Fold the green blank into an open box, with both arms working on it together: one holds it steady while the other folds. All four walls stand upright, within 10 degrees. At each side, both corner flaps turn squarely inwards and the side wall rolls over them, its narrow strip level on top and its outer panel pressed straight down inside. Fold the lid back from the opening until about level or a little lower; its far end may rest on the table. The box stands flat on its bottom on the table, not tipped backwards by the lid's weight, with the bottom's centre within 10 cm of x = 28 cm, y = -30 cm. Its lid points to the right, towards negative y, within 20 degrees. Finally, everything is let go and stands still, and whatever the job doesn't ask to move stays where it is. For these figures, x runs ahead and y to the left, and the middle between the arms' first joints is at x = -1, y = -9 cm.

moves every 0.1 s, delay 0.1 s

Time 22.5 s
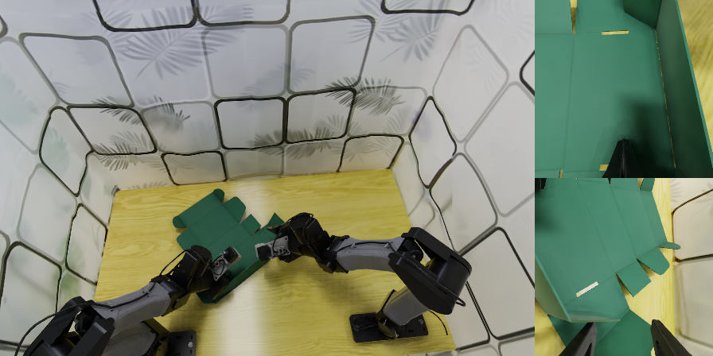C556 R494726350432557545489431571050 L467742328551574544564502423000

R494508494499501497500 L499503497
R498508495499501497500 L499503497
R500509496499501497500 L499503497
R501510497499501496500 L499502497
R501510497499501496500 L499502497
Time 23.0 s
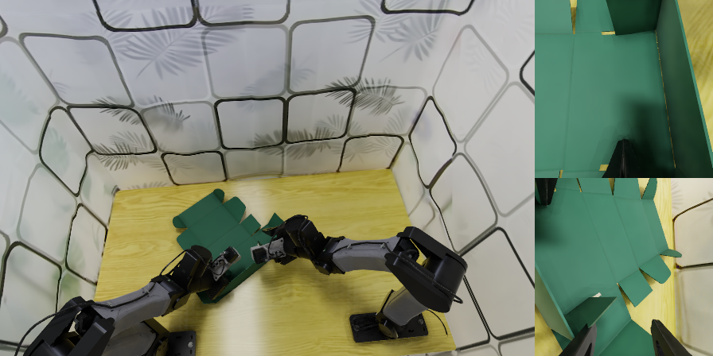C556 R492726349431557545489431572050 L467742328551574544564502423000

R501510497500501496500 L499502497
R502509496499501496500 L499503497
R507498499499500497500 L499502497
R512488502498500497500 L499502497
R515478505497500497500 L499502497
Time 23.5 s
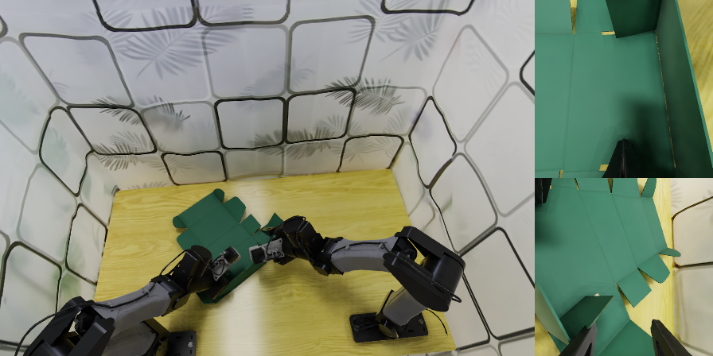C556 R492726349433558546489431571050 L467742328551574544564502423000

R516469507497500499500 L499502497
R512472512492503501500 L499502497
R508483512486504502500 L499502497
R506493513479507502500 L499503497
R506499513474509503500 L499503497
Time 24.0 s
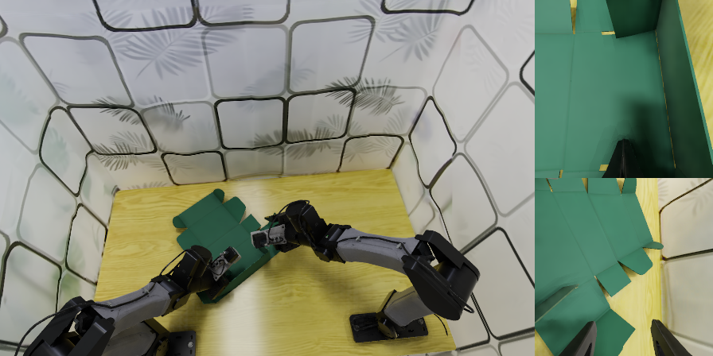C556 R494715357435560547496435576050 L467742328551574544564502423000

R506504512471510503500 L499502497
R507505510470511504500 L500501497
R507504509470511504500 L500502497
R506503510469512505500 L499502497
R506502510469512505500 L499502497
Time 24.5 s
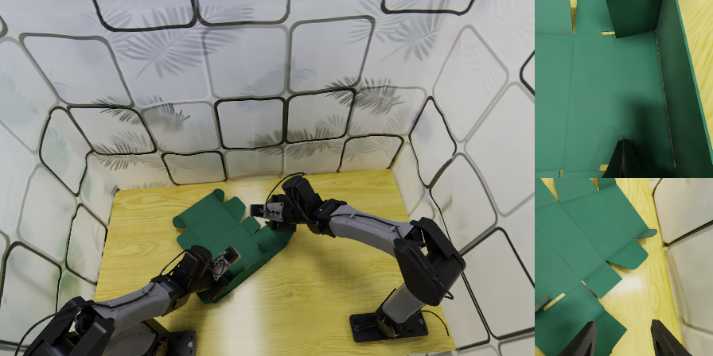C556 R493713367438569539513460591050 L467742328551574544564502423000

R506503509469512505500 L499502497
R502507506469511505500 L499502497
R499511505468511505500 L499502497
R496514504468512506500 L499502497
R496515504468512506500 L499503496
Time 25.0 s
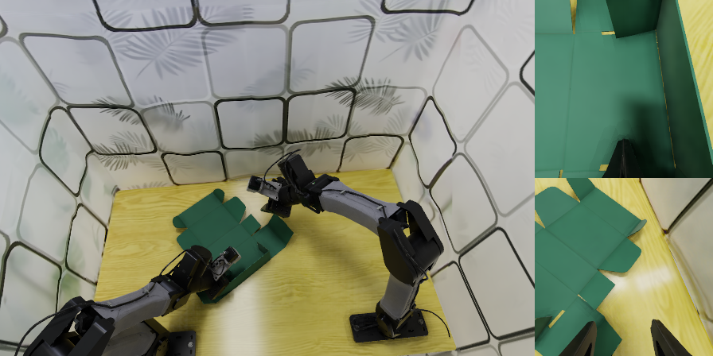C556 R491714376440575527530490595050 L467742328551574544564502423000

R496513504469513506500 L499503496
R495511506469513506500 L499503496
R495510506469513506500 L499503497
R495510506469513506500 L499502497
R496511505468513506500 L499502497
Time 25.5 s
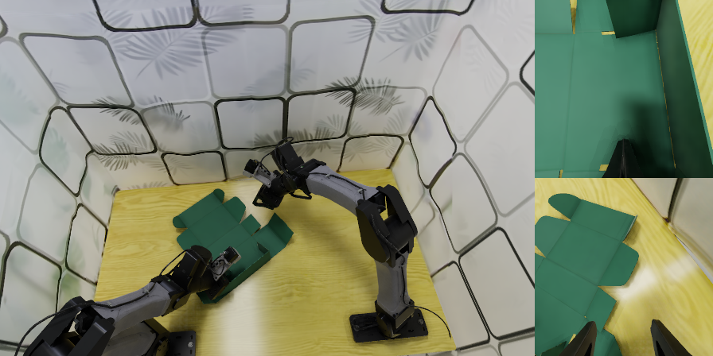C556 R486718383439577516544517588050 L467742328551574544564502423000

R496511505468513506500 L499502497
R497512503468513507500 L499503497
R498513500468513507500 L499502497
R501517494467513507500 L499502497
R501520490467513507500 L499502497
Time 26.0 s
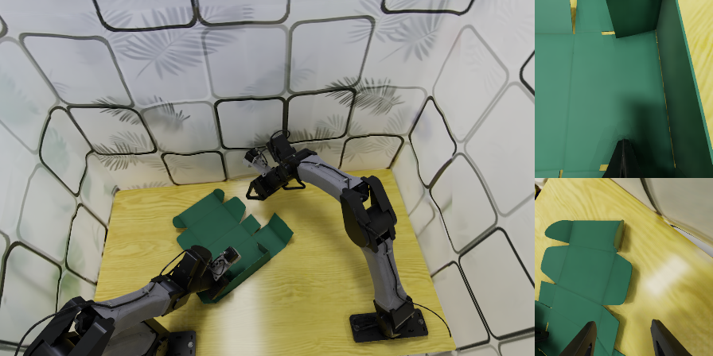C556 R482724389435576503557547567050 L467742328551574544564502423000

R502521487470512506500 L499503497
R502518488474510506500 L499502497
R502514490478508506500 L500502497
R503511493483505505500 L500502497
R505512494488503504500 L499502497
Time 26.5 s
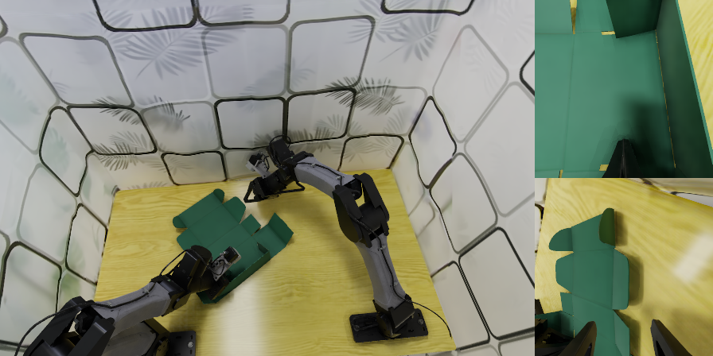C556 R481730387432573493563562547050 L467742328551574544564502423000

R505513494491501503500 L499501497
R505512494494500503500 L499502497
R505515493494500503500 L499503497
R505518492494500502500 L499503497
R505516492494499502500 L500502497
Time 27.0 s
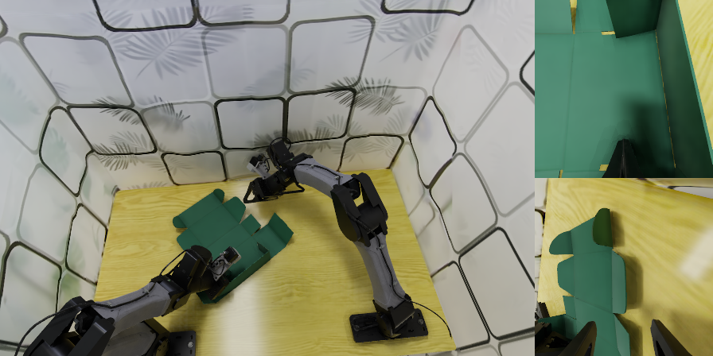C556 R480733387431572493563565542050 L467742328551574544564502423000

R505513492494499502500 L500501497
R505511492494499502500 L499502497
R506510491494499502500 L499502497
R506510491494498502500 L499502497
R506510490493498501500 L499502497
